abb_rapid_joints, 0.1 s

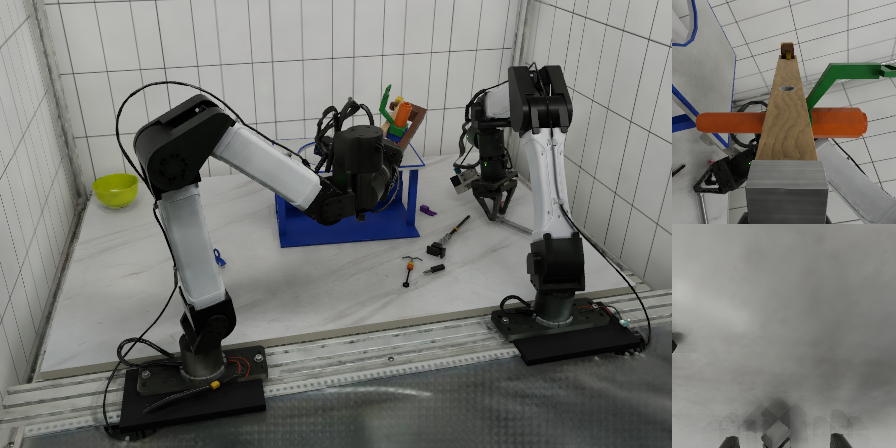R joints -8 127 97 -70 8 -39, 371 -380 19, -19 -12 -97, 53 -85 0, 40. L joints -75 83 42 41 -46 -75, 218 -57 264, 87 -50 0, -13 -23 97, 24. Camera -759 259 685, 85 -19 -49, -22 -98 0
T_ROB_R: MoveAbsJ [-7.5,126.7,96.6,-69.9,8.5,-38.7], vmax, fine, tool0;
T_ROB_R: g_MoveTo 40.2;
T_ROB_L: MoveAbsJ [-74.9,83.2,42.0,41.4,-45.7,-74.6], vmax, fine, tool0;
T_ROB_L: g_MoveTo 23.9;

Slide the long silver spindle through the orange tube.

T_ROB_R: MoveAbsJ [-7.5,126.6,95.8,-69.1,8.3,-38.7], vmax, fine, tool0;
T_ROB_R: g_MoveTo 40.3;
T_ROB_L: g_MoveTo 0.0;
